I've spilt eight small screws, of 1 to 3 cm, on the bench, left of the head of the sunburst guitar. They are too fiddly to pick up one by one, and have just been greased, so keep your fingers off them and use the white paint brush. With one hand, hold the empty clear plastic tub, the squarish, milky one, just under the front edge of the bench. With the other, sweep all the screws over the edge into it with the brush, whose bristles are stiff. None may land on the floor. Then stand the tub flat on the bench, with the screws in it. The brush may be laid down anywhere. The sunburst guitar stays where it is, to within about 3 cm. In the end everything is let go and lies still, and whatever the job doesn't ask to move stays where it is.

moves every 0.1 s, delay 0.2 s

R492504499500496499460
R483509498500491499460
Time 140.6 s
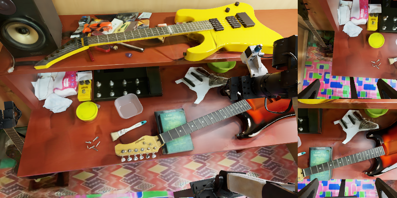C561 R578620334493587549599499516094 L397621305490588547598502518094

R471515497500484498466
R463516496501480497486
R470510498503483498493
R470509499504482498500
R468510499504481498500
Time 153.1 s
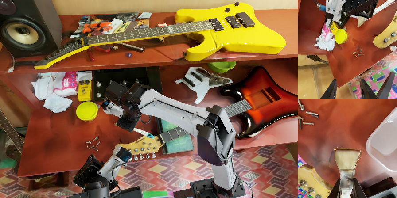C561 R486677322484599501540505591021 L463644281475564573562568462040

R513499501496530492490 L534501509508513514500
R513498501497530492490 L535501509508513514500
R514498501497530492490 L535502510508513515500
R514498502497529492490 L535503510508514515500
R514498503497529492490 L535503509508514515500
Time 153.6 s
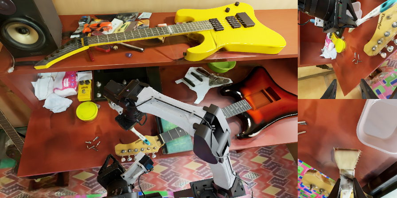C561 R488676321491600499567507573021 L476650283475556579545579458040

R512499503498522493490 L525498507507511511500
R511499502498521494490 L524497507507510511500
R512499503498520494490 L522497506506509511500
R512498504498519494490 L523499506506509511500
R510498504499515495490 L517498504506507509500
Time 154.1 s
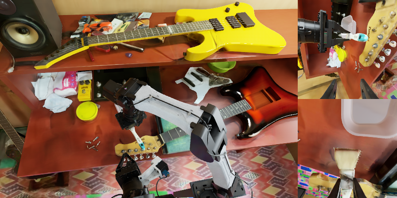C561 R490675320496600495585506552021 L487654285479550584528585456040

R509499503499513495490 L514497504506507508500
R509499502499512496490 L513495504505506507500
R508499502499511496490 L513496504505506507500
R508499503499510496490 L513497504505505507500
R508499503500510496490 L512497503505505507500
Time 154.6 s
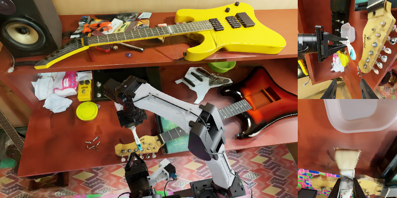C561 R491675320499600493593503537021 L494656286482546587517588456040

R508500503500510496490 L512497503505505507500
R509500503500510496490 L512496503505505507500
R509500503500508497490 L509496502505504505500
R508500504500506497490 L507495502505503504500
R507500503500504497490 L504494501504502504500
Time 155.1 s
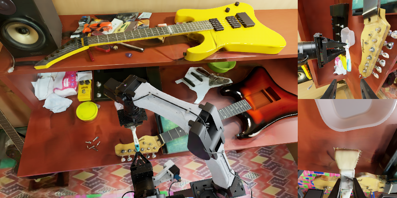C561 R491674319500600491596502529021 L498657287483545588511589456040

R507500503501503497490 L503495501504502504500
R506500503501503497490 L502495501504501504500
R506499503501502497490 L502495501504501504500
R506499503501502497490 L502495501504501503500
R506499503501502498490 L501494501504501503500
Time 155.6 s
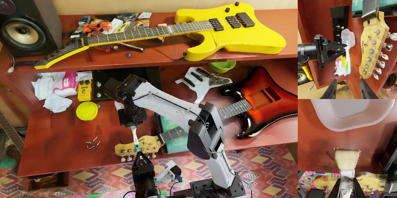C561 R492674319500600490597502526021 L499657287484544588510590457040

R506500503501502498490 L501494501504501503500
R506500503501502498490 L501494501504501503500
R506500503501502498490 L501494501504501503500
R507500503501502497490 L501494501504501503500
R507500504502502497490 L501494501504501503500
R506500503502502498490 L500495501503501503500
R506500504502502498490 L499497500502501503500
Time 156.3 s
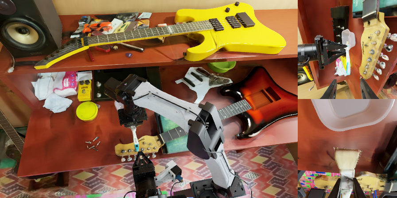C561 R492674319500599490597502526021 L499657287484543589509590458040

R506500503502502498490
R506500504502502498490
R506500503502502498490
R506500503502501498490
R506500504502501498490
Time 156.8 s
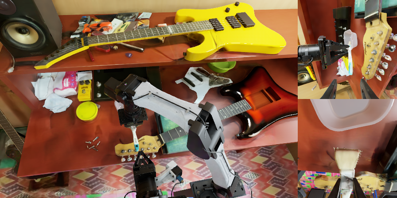C561 R492674319500599490597502525021 L499656287484541590507591460040

R506500504502501498490
R506500503502501498490
R506500503502501498490
R506500504502501498490
R506500504502501498490
R506500503502501498490
R506500503502501498490 L497505506500498501500
R506500504502501498490 L494510511499497503500
R506500503502501498490 L491515520499496503500
R506500503502501498490 L490516525499496502500
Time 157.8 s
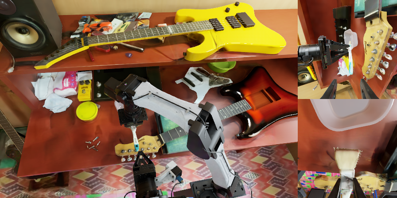C561 R492674319500599490597502525021 L499656287484541590506591460040

R506500504502501498490 L490516526499497501500
R506500504502501498490 L496511518
R506500503502501498490 L499508515
R506500503502501498490 L500505514
R506500503502501498490 L497505514
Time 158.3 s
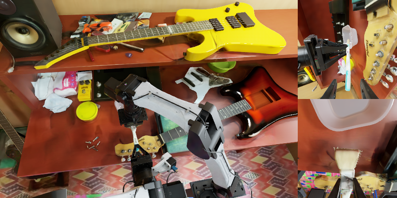C561 R492674319500599490597502525021 L496662295479541589502591458040

R506500504502501498490 L497503514500499497500
R506500504502501498490 L498501512501500496500
R506500503 L498500512501500496500
R506500503 L497500511501499496500
R505500502 L498497511501499495500
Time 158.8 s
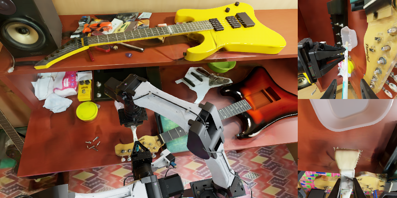C561 R492674319501599490597502525021 L496665299479541589501591458040

R505500503 L499495509501499495500
R505500503 L498495506501499495500
R505500503 L498494504501499495500
R505500503 L498494503501499495500
R505500503 L497494503501499495500
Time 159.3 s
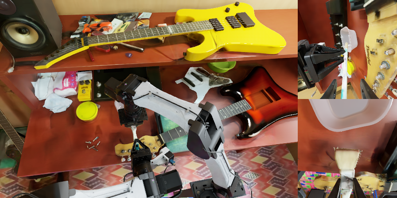C561 R492674319501599490597502525021 L495666301478541589500591458040

R504500502 L497494503501499495500
R504499502 L498494503500499496500
R503499501 L499495503500499496500
R503499501 L499495502500499496500
R503499501 L499495502500499496500
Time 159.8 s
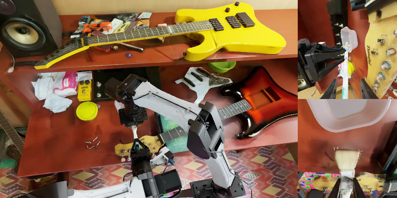C561 R493675320502600490597501525021 L495666301479541589501591458040

R503499501 L499495502500499496500
R503499502 L499495502500499496500
R503499502 L499495502500499496500
R502498502 L499496502500499496500
R502498502 L500498501
R502498501
R502498501 L500502499
R501498501 L500502499
R501497502 L500502499
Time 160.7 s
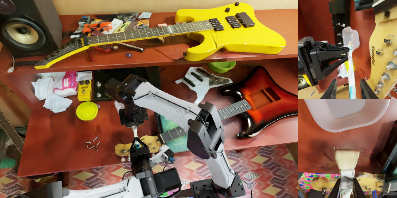C561 R493675320502599490597500525021 L495664302479541589504591459040

R501496502 L500502499
R501496502 L500502499
R501496502 L500502499
R501496502 L500502499
R501497502 L500502499
R500497502 L500502500
R500497501
R500497501
R500497501 L500501500500500500460
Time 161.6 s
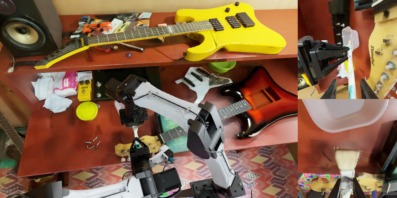C561 R493675320503600490597500525021 L495664302479541589504591459040

R500497501 L500500500500500500460
R500497501 L500500500500500500482
R500497501 L500498501501500500492
R500497501 L500499501501500500492
R500497500 L500498501501500500492
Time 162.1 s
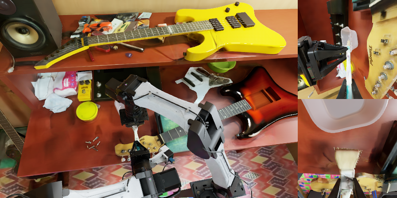C561 R493675320503600491597500525021 L495665302480542588504590457008

R499497501
R500497501
R500497501
R499497500
R499497500
R500497501
R500497500
R499497500
R499497500
R499497500
R499497500
R499497500
R499497500
R499497500
R499498500
R499498500
hold
hold
hold
R499498500
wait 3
R499499500500500500516
R499499500499500500516
R499499500499500500514
hold
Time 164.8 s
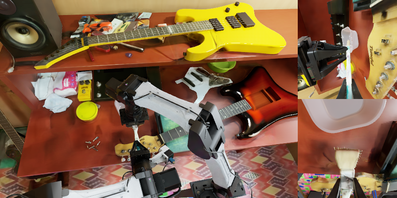C561 R493675320503600491597500524028 L495665302480542589505591458007

L500503498499502504493
R501501498 L500503498498502504493
R501502498 L500503498498501504493
R501503499 L500503498498502504493
R500496502503500500500 L500503498498502504493
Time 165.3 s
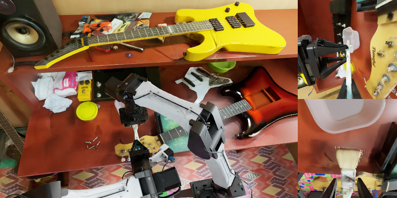C561 R493674320502600492597500524035 L495664302480541589507591460007

R500488505507500501500 L501503498499502503493
R501481510512496504500 L501503498499502503493
R503476515516491507500 L500503498499501504493
R506483515516485508500 L500502498498501504493
R507492516514480508500 L500502498498502504493
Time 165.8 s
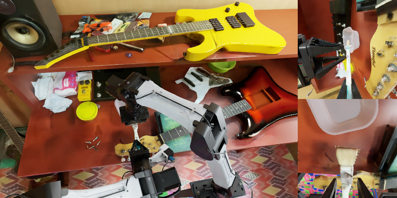C561 R493671321501600496597500524035 L495664302480541589507591460007

R506502516512476508500 L501502498498502503493
R505505518512474508500 L501502498499502503493
R504504518512473509500 L494499497496502503493
R501501517512472510500 L486496496494502502493
R498500516511472511500 L476491495491502502493
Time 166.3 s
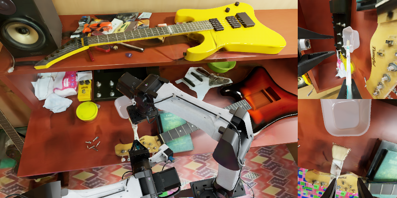C561 R499666324490599509590505543035 L494664302479541589507591460007

R497501514511471511500 L470491494488502502493
R496503513510471511500 L465492493484503503493
R496503511510471511500 L462495491482504504493
R493502509508477509500 L473501491484505505493
R492503508508477509500 L473503492482506504493
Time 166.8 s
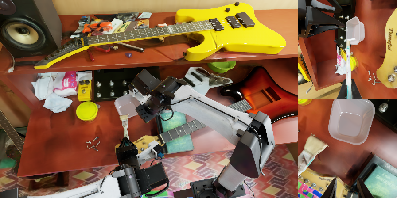C561 R504666330476596515571507570035 L483656302480546586512589455007

R491503508509476510500 L471505493479506504493
R493505505507480508500 L476507494481506505493
R493504507507479509500 L477504495481507503493
R491504507508477510500 L477506495478508503493
R491506507509474511500 L472506498476508502493
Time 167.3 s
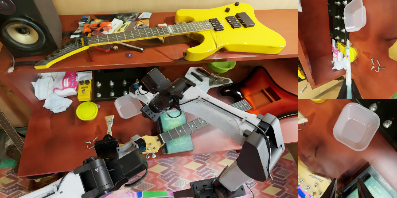C561 R505666332465592515552506585035 L469651303480558579514582444007

R492508507509472512500 L470504500475508501493
R489507506510471513500 L477504501475510500493
R487508505511470513500 L482503503475512498493
R485510504511470513500 L485503504475513497493
R484512503510470513500 L485503504475513495493
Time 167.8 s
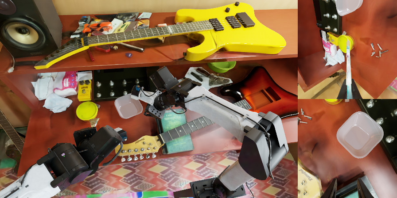C561 R505669336453587511528503596035 L453650306478573564516568428007

R484515503509470513500 L487503505475513495493
R485521503508470512500 L487506506475513495493
R485525501508470511500 L488510507474514494493
R485525500508470511500 L487511507474513493493
R486522499508472511500 L489510507476513493493
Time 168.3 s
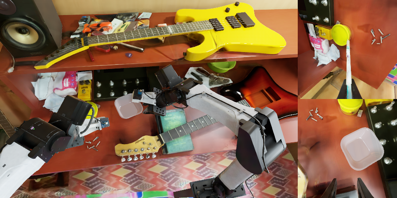C561 R502670339440580505501494600035 L441648311481586548518551416007

R486518499507474511500 L493510506479513492493
R487514500506478511500 L498510503481513492493
R488509501504484509500 L505508499486511493493
R489508501504486508500 L507507500488510493493
R490508500503487507500 L506507500489509493493
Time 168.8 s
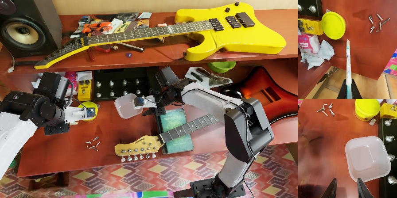C561 R500677339434575493472484595035 L429650317484595527517529406007

R492510500502488507500 L504507503489508493493
R493511499500490506500 L504508502489507493493
R494512498499490505500 L506508502489507493493
R493512498499490505500 L506507502490507493493
R494512497499491505500 L505507502490507493493
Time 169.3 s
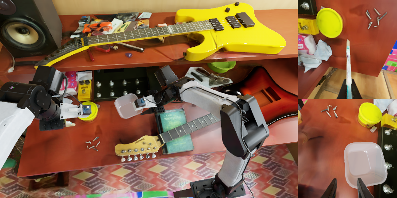C561 R498677341431572489462477590035 L426651318486597519515522404007

R496512496498493504500 L507507500491506493493
R497511496497494503500 L510507499493506493493
R497510496497496503500 L513507498494506493493
R496510496497496503500 L513507498495506493493
R497510495496497502500 L513507499495506493493
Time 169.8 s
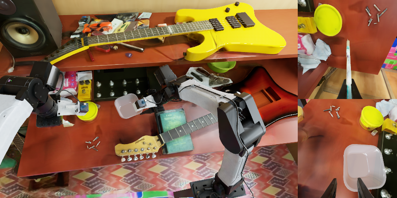C561 R497677341430570487457474587035 L424651319486598516515518403007

R497510496496497502500 L513507499495505493493
R497510496496497502500 L513507499495505493493
R497510496496498502500 L513507499495505493493
R496510496496498502500 L513507499495505493493
R497510496496498502500 L513507499495505493493
